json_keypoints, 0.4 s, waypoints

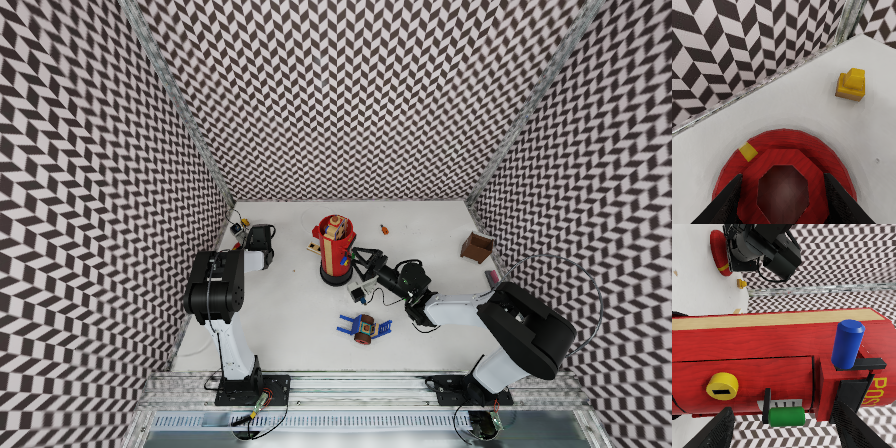R 325 12 179, 61 79 0, 0 0 100, 71. L 455 434 44, 52 68 -52, 79 -61 -1, 55. Camera -44 66 797, 63 1 -78, 0 -100 -1
{"right": {"points": [251.0, -83.2, 179.8, 324.6, 11.4, 134.0, 324.5, 11.8, 225.0]}, "left": {"points": [392.7, 352.6, 106.2, 485.0, 410.6, 43.5, 425.9, 456.7, 44.0]}}

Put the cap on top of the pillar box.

{"right": {"points": [251.0, -83.2, 180.1, 324.6, 11.4, 133.8, 324.5, 11.8, 225.7]}, "left": {"points": [392.3, 346.3, 138.1, 470.3, 414.8, 75.7, 444.3, 436.5, 76.1]}}
